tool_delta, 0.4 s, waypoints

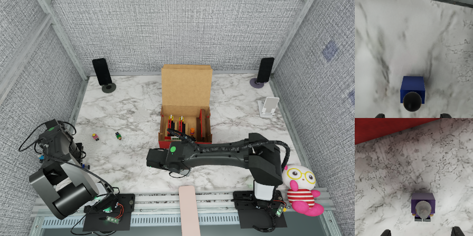R 9 782 277, 7 95 31, 96 3 -29, 48. L -427 790 288, -16 99 -4, -20 1 98, 46. Camera 856, 0 84 55, 100 0 0

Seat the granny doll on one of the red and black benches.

R501503508496502499501 L500500500500500500501
